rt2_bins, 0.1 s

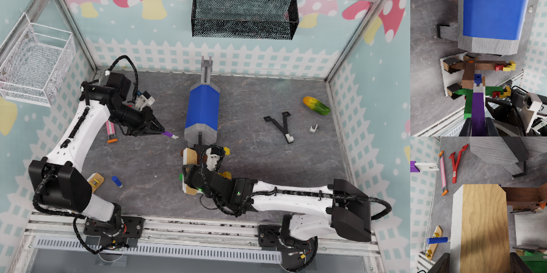R 168 39 156, 60 56 -57, 5 -74 -67, 56. L 271 151 230, 4 -70 -71, 4 -71 70, 12. Camera -145 -12 944, 49 2 -87, 6 -100 1

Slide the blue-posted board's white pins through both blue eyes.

0 128 128 128 128 128 128 214 128 128 128 128 128 128 255
